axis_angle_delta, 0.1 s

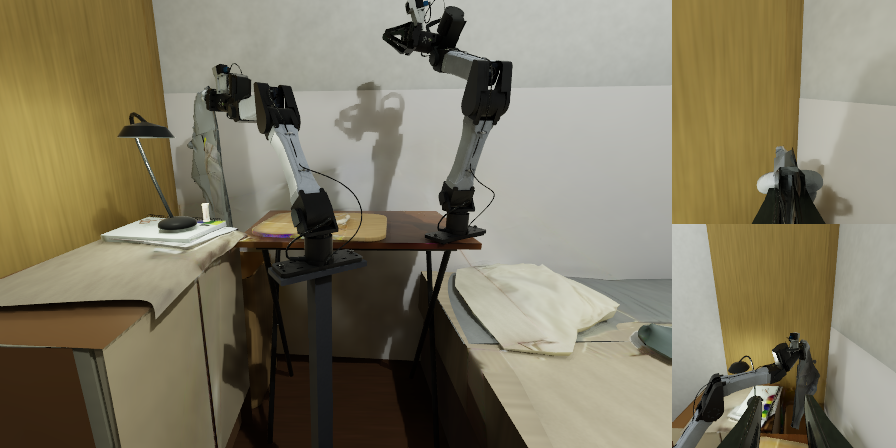R 255 -150 593, 49 86 17, 87 -49 0, 34. L 650 328 433, 86 41 29, 42 -91 3, 9. Camera -584 529 262, 84 -49 -24, -51 -86 0

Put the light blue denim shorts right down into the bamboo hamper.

right rotation: -0.33 -0.94 0.09 0.1; gripper: 3.5
left position: 1.8 0.2 -5.5; rotation: 0.44 0.83 -0.34 2.7; gripper: 0.0
